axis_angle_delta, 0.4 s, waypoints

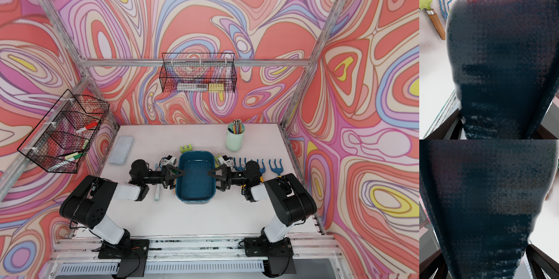R 239 -61 187, -2 100 1, 0 1 -100, 96. L 246 59 184, 0 -100 -1, 2 -1 100, 67. Camera -126 -54 899, 64 -1 -77, -1 -100 0

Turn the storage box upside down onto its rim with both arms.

right position: 1.0 0.2 -0.1; rotation: -0.30 0.29 -0.91 1.6; gripper: 9.2
left position: 0.0 0.0 0.0; gripper: 5.5
